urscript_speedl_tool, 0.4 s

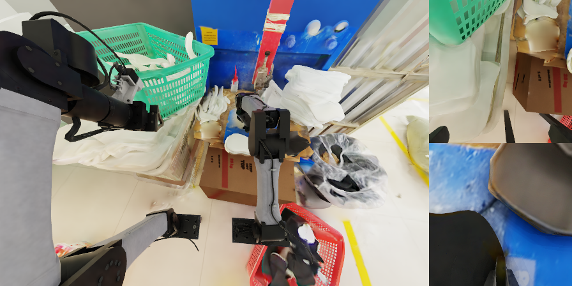R 215 567 417, 55 83 0, -1 1 -100, 9. L -221 272 241, 3 87 49, 100 0 -6, 92. Camera 583, -4 86 51, 100 4 0

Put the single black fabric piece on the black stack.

speedl(in_tool([0.029, 0.007, -0.043, 0.12, 0.00, -0.15]), a=5) # right
rq_move(255) # right
speedl(in_tool([0.000, 0.000, 0.000, 0.00, 0.00, 0.00]), a=5) # left
rq_move(0) # left
